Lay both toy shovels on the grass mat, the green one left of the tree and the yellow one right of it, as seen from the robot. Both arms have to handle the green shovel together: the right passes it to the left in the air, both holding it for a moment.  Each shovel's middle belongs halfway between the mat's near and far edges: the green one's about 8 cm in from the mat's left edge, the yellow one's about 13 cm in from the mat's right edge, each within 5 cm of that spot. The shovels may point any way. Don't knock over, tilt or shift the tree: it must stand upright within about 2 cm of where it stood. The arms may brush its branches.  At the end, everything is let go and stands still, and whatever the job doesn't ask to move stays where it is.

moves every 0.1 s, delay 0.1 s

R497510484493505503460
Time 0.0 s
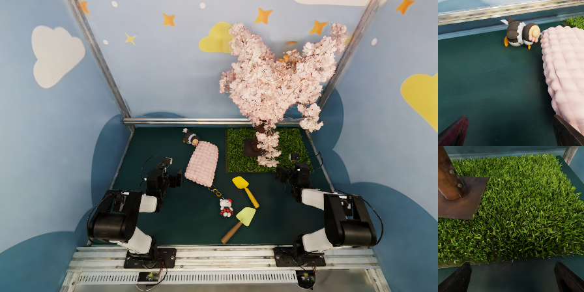C550 R590701380510554584599499489094 L440699378514540590598506481094

R494520468487510507460
R484522450482514509468
R476520439480516511488
R473517436480517511493
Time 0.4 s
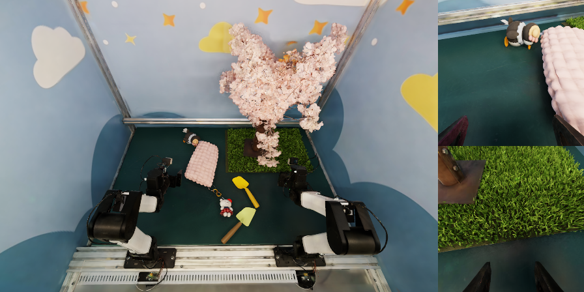C550 R586705371511563577598504483046 L440699378514540590598506481094

R474518435479518510500
R476518436477519509500
R476516438476520508500
R475508444477520506500
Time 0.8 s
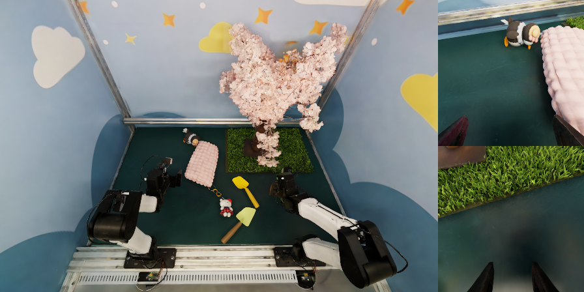C550 R573708354510577563595511472043 L440699378514540590598506481094

R473499450480521506500
R472496452480521505500
R472498451478522504500
R470496451476522503500
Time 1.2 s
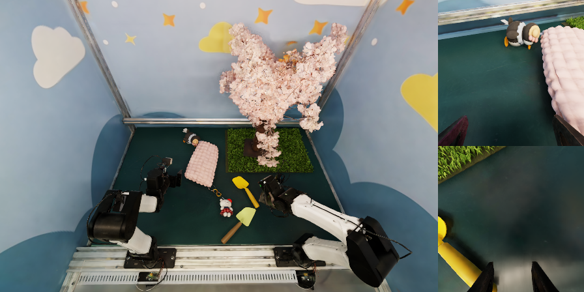C550 R559707340508589546590513459043 L440699378514540590598506481094

R466493450475523503500
R460489449475523505500
R457487448474523505500
R457485451475521505500
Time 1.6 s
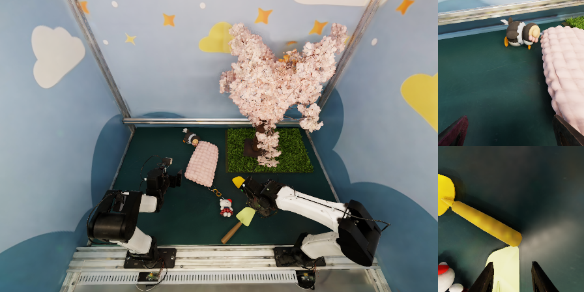C550 R542703329506597525582509443043 L440699378514540590598506481094

R457484455477519504500
R470487463481515502500
R481491470485511500500
R497496479489508497500
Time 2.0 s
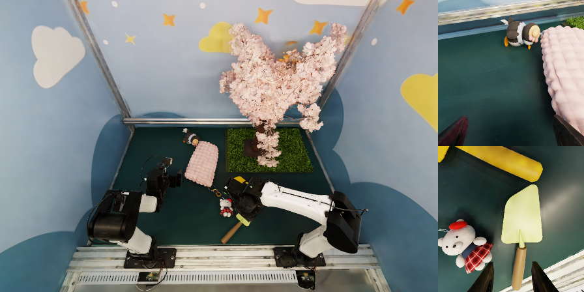C550 R525698319499600507572506431043 L440699378514540590598506481094

R504499485493505496500
R507500490495503495500
R508500492496501495500
R507500493497500496500
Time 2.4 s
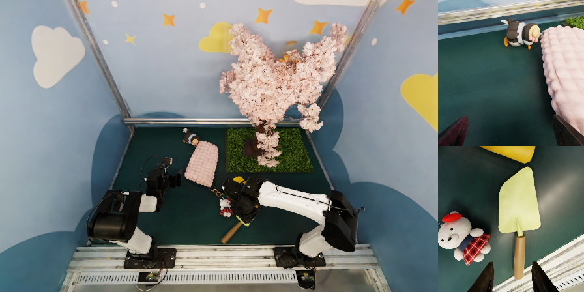C550 R523697316498600502568503427043 L440699378514540590598506481094

R507500493497500496500
R506500494498500496500
R504500496498500497500
R502500498
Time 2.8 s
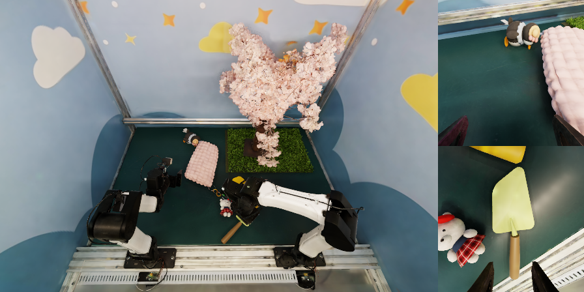C550 R525697315501600500568499427043 L440699378514540590598506481094

hold
hold
hold
hold
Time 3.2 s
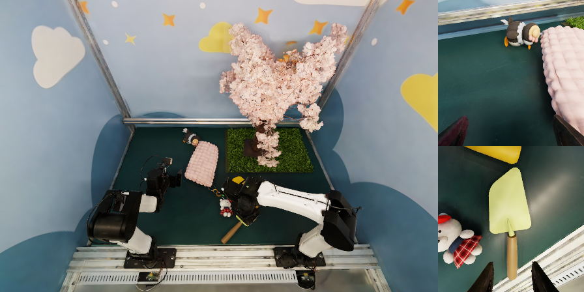C550 R525697314503600499568497427043 L440699378514540590598506481094

hold
R491510499502500503500
R482521496503501505500
R483536493502500503500
R489546491
R495542496500501500500
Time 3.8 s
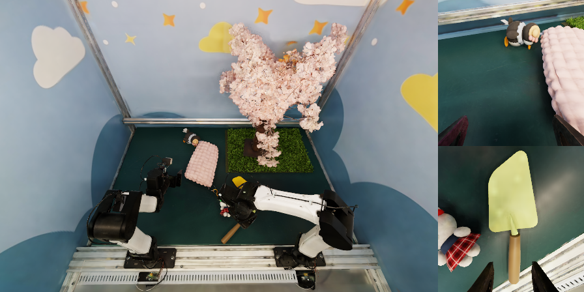C550 R522703312501600500569499428043 L440699378514540590598506481094

R497534499
R496522502501501502500
R498516501
R499510501
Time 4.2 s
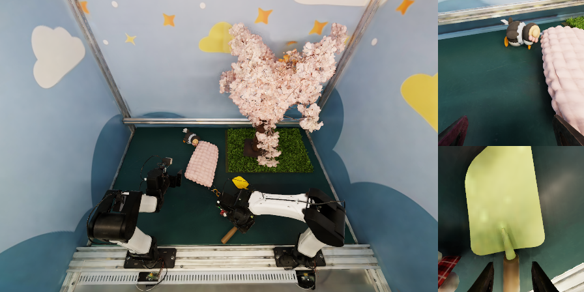C550 R522713311503600499568497427043 L440699378514540590598506481094

R500507500
R501506499
R502505499
R503505498
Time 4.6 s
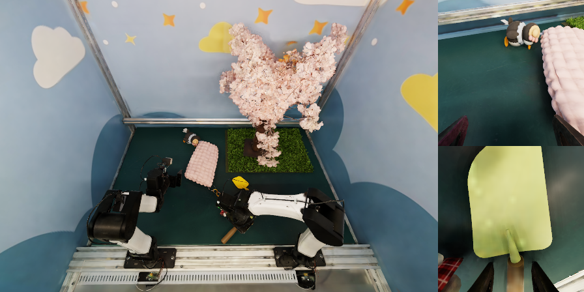C550 R521714311501600500568499427043 L440699378514540590598506481094

R503505498
R503505498
R501503499
hold
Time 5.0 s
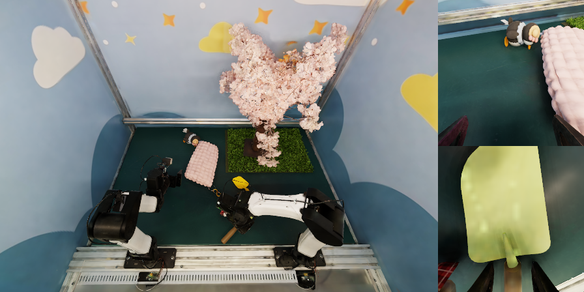C550 R522715311502600499568498427043 L440699378514540590598506481094

hold
hold
hold
hold
R501500500500500499460 L500500500500500500460
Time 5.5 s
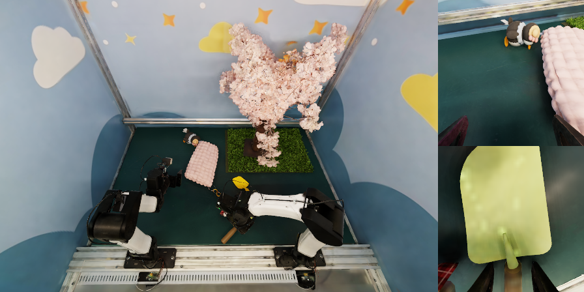C550 R522715311501600499568499427043 L440699378514540590598506481094

R501500500500500499460 L500500500500500500460
R501500500500500499481 L500500500500500500478
R500499500500500500484
R500499500500500500484
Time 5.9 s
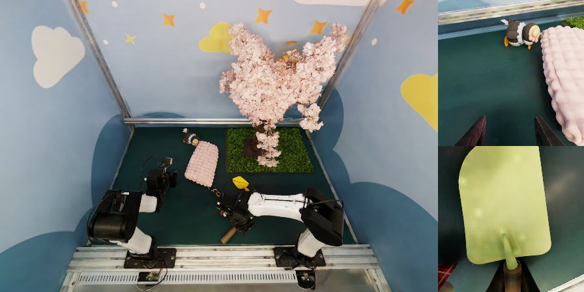C550 R522715311502600499568498427017 L440699378514540590598506481053

R500499500500500500484
R500499500
hold
R512495494499500497490 L501503487496499500500
R523490488497499494490 L502505474492498499500
R521467491498497494490 L506499458492497498500
R514444496500495497490 L511492449493497498500
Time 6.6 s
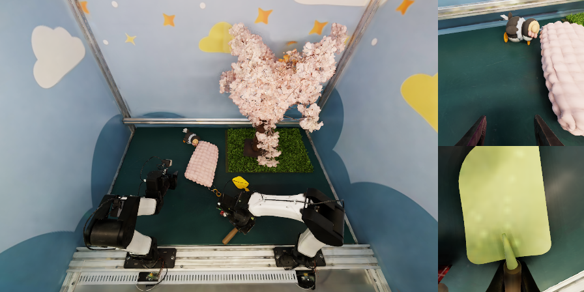C550 R524715309505600498568495427017 L440699373514543589598505482053

R492436520503491500490 L515489447495496498500
R478439539505487500490 L514490448494495499500
R476465556505482495490 L519493450494494499500
R479489565505478489490 L523496452494494499500
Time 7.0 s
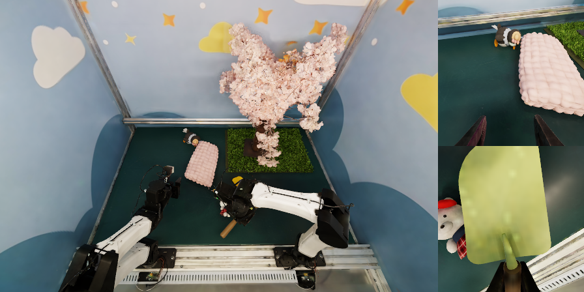C550 R518696316502600501573499432017 L448689358518539590598502480053

R483502568504473489490 L527501455493494499500
R482499570504470492490 L524501461494493500500
R485488568505470497490 L527497467496492499500
R488481566506471500490 L531489471499492498500
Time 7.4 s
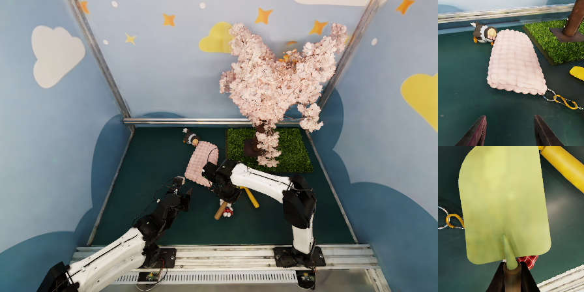C550 R509697337509600505586495449017 L464686343525541588596499473053

R495482549505477500490 L541490473500493498500
R499485535504482500490 L548493474501494499500
R503492518502488498490 L552497477502494500500
R503495510501492498490 L553498479503495499500
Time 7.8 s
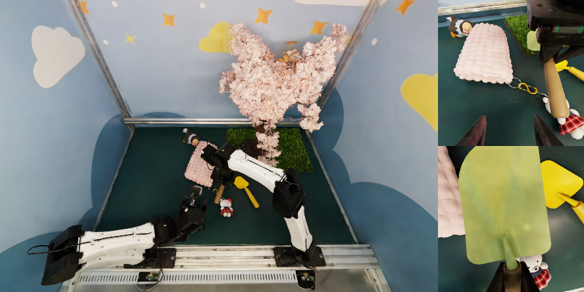C550 R506692352505599510594499465017 L482687331528546584595501468053

R502497507502495499490 L539496487503494498500
R502498507502497499490 L527493493503495497500
R501497507502498500490 L510492500503495497500
R501497507502498500490 L501494502503495499500
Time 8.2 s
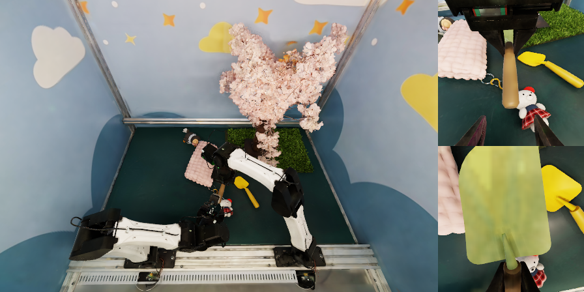C550 R507692353506599510595497470017 L497688325528546584595501467053

R500497506 L497495503503496500500
R500498505 L497495503503496501500
R500499504 L498495503503497501500
R500500503 L499495502503498502500
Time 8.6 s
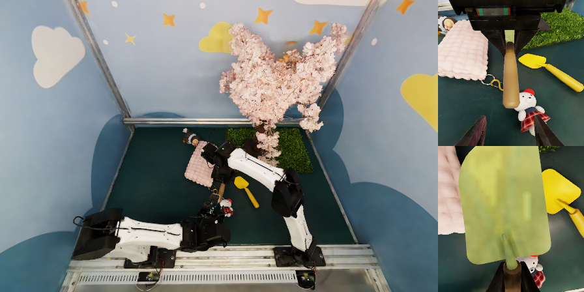C550 R507691353506599511596498472017 L497688325527545585595500470053

R500500502 L499496502502498502500
L499497501
hold
hold
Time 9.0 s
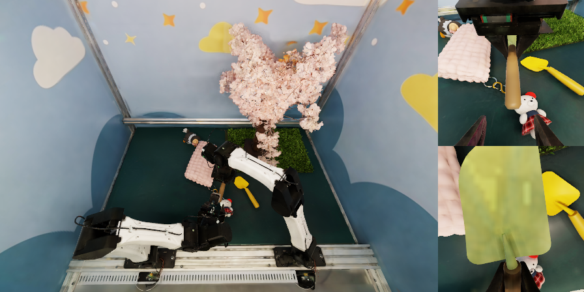C550 R507691354506599511596497472017 L497687326525544587596501472053

hold
hold
hold
hold
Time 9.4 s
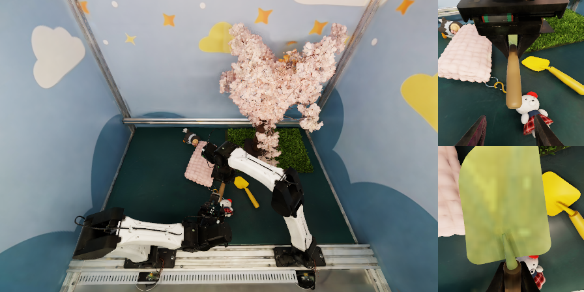C550 R507691354506599511596498472017 L497687326524544587596502472053

L508501505500502498500
L516502511500504496500
L517508521500503497500
L515514529
L511517528499502500500
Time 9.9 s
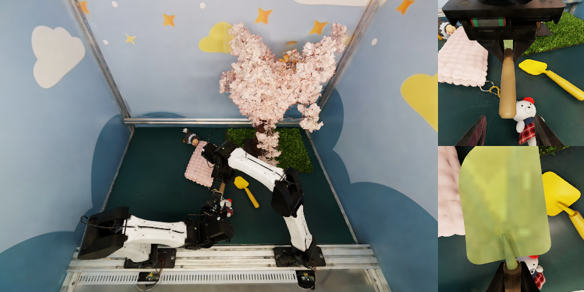C550 R507691354506599511596498472017 L500688330525543587596501472053

L509516523499503500500
L507512515499504500500
L505509510499504499500
L503506505499503500500
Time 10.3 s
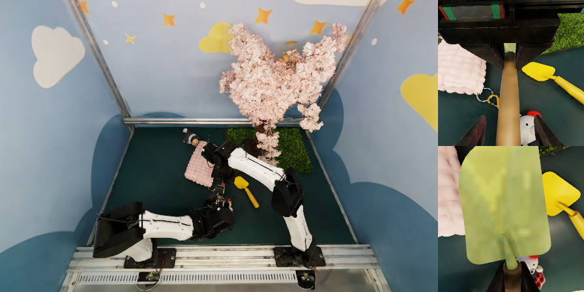C550 R507691354506599511596498472017 L501692337523543587596502473053

L502506502499503500500
L501506501
L500505501
L500505500
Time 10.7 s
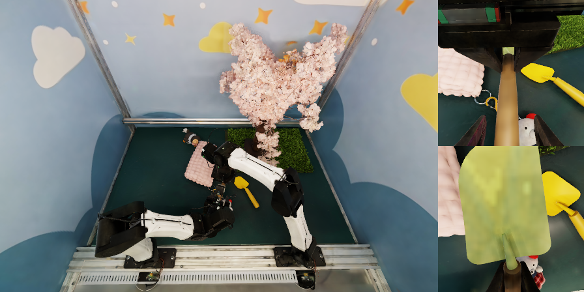C550 R507691354506599511596498472017 L502692338524543587596501473053

L499506500
L499505500
L499504501
hold
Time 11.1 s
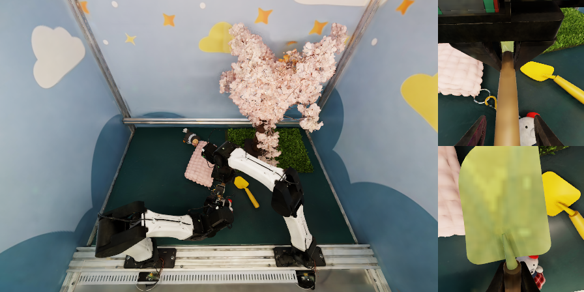C550 R507691354506599511596498472017 L502693338525544586596501471053

hold
hold
hold
hold
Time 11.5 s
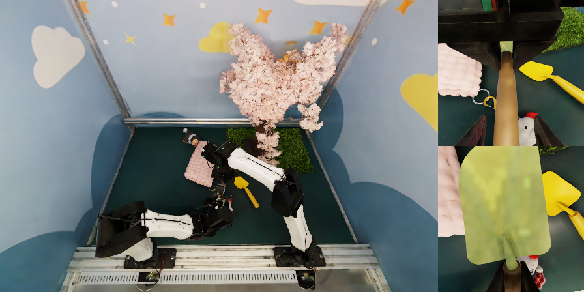C550 R507691354506599511596498472017 L502693338526544586596501470053

L499500500500500500460
L499500500500500500460
L500500500500500500467
L500499500500500500479
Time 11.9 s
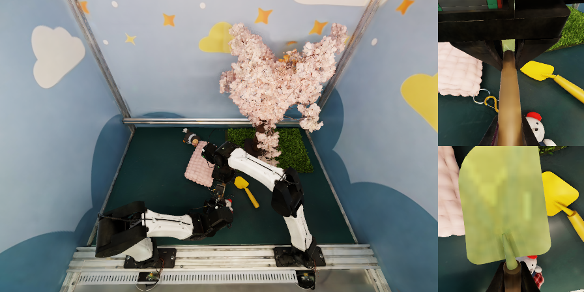C550 R507691354507599511596497472017 L502694338526544586596501470021

L500499500500500500480
L500499500500500500480
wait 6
R499499500500500500528
R499499500500500500528
R499499500500500500522
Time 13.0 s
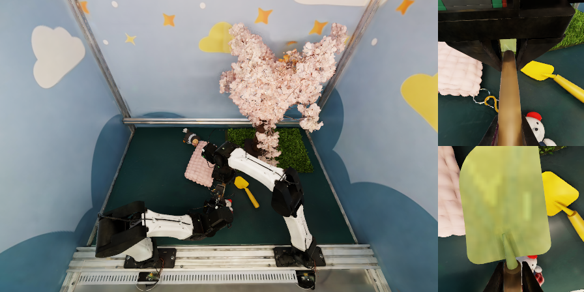C550 R507691354506599511596497472032 L502694338526544586595502470021

hold
L501498500
L501498500
R498487499500497500500 L501498500
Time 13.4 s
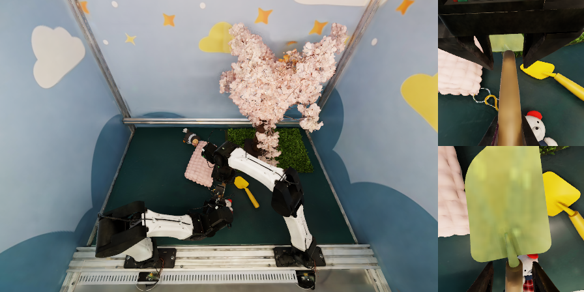C550 R507691354506599511596498472044 L502694338526545586595502470021

R498475496500493500500 L501498500
R512470496501486502500 L501498500
R529473495501479501500 L501498500
R542489491503474499500 L501498500
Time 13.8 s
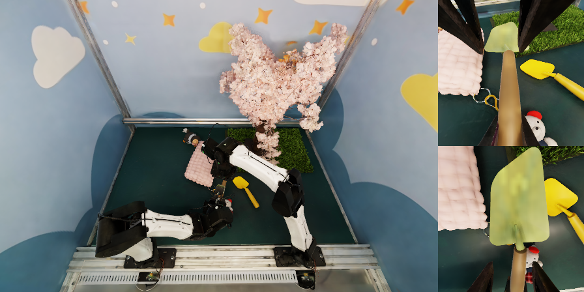C550 R507684355502599514597501478044 L502694338526545586595502470021

R544497496508472500500 L501498500
R535510496513471499500 L501498500
R524518500518471499500 L500498501
R517520502523473500500 L500498501
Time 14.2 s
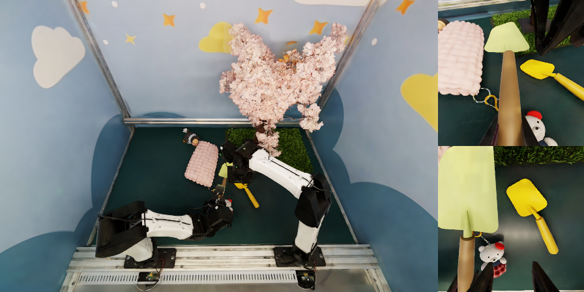C550 R523686350501599516600499500044 L502694338526545586595502470021

R514517503527475502500 L500498501
R511508503531476506500 L508500514499501499490
R508502504533477508500 L516502527498502499490
R509497504535479511500 L524507552496501500490
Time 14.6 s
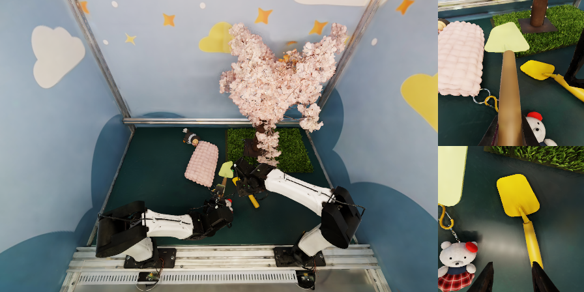C550 R532695345495594533597497523044 L502694340525545586596502471021

R511494503535481513500 L529512568494501500490
R516492501534485514500 L532514577494501500490
R519489502532488514500 L532515577494503500490
R514488506526492512500 L531517574495504500490
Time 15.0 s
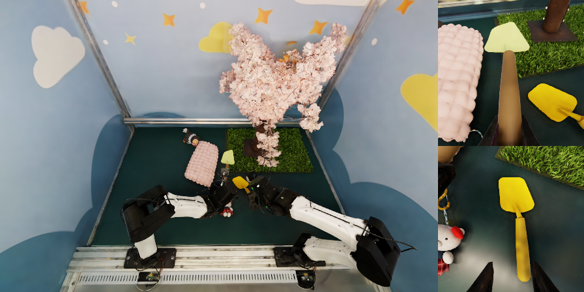C550 R541698340478580555592499538044 L508697363519549585598501478021

R507488507520494510500 L528519572494504501490
R498489507514495507500 L525521569494503502490
R495492506509496504500 L523523565493502504490
R494494505506496503500 L525520557494501504490
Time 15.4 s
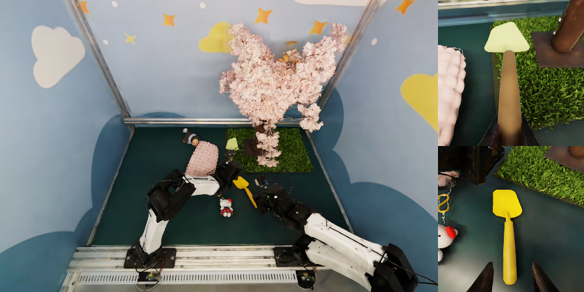C550 R546697340471568567591499541044 L516700389517550585598498481021

R495495504505497502500 L527518550495500503490
R496497504504498502500 L521524533495501504490
R497497503504498502500 L513532519495501504490
R497498502503499502500 L503536505494502505490
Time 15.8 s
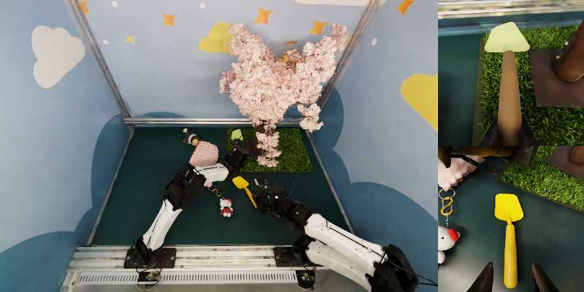C550 R545696341469566568591499543044 L525702406515550585599498484021

R498498502 L499534501494502504490
R499497501 L498523501496502503490
L499514501497502501490
L500512502498502501490
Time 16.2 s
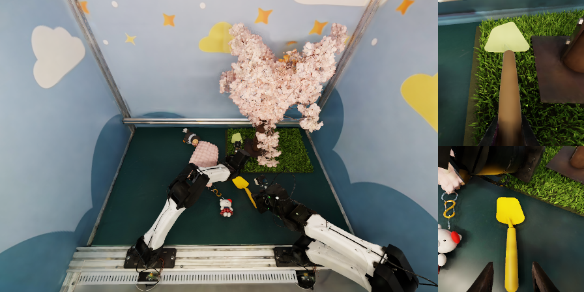C550 R544695342467564570590499543044 L525708406514553583599501484021

L500512502498502501490
L500512502498502501490
L500511502498502501490
R500502499 L500510502
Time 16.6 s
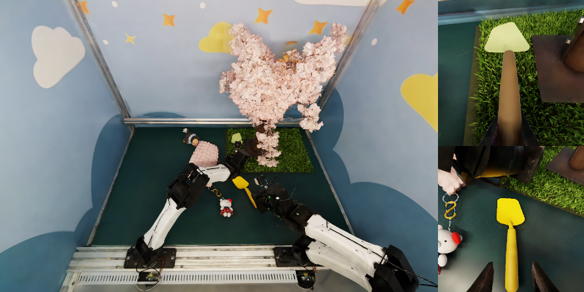C550 R544695342467564570590499543044 L525709406514554583599501483021

L501506501
L502501501
hold
hold
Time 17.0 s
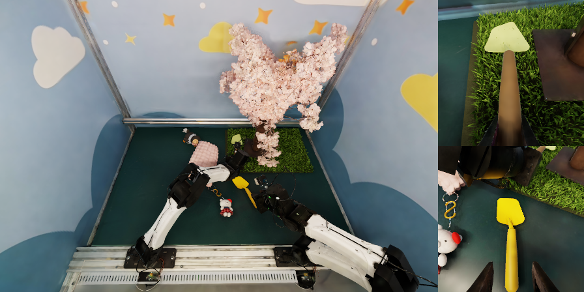C550 R544695342467564570590499543044 L525711406514555582598501482021

hold
hold
hold
L500500500500500500532
L500501500500500500532
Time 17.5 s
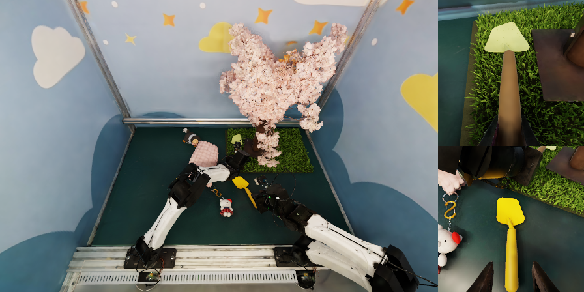C550 R544695342467564570590499543044 L525711407514555582598501482024

L500501500500500500525
L499502499
L499502499
L499502499
R494502509503500502500 L500494499
R487504518507500505500 L502485498500502500500
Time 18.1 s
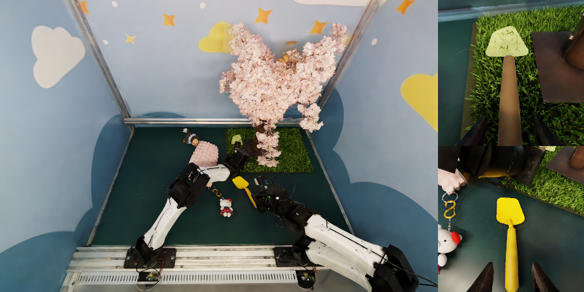C550 R544696342467564570590500543044 L525710407515554583598501482052

R485520522506501504500 L504463493505506498500
R485533523504501503500 L506442488509510496500
R488531521504501503500 L500443475511514495500
R490523520505500503500 L497447466513516494500
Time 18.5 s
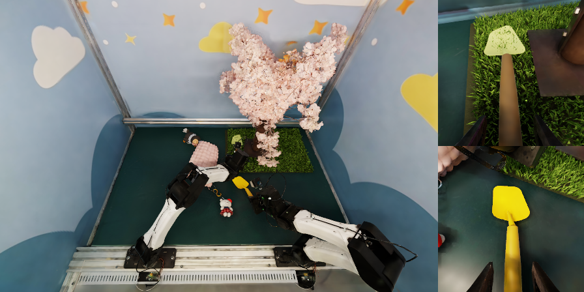C550 R542710344470568567590498543044 L525708404519554582597502477052

R489505520507500505500 L497463468512514495500
R490497518507500505500 L500477476509512496500
R494496510505499503500 L505481487507508496500
R496496507504499502500 L506480492505505496500
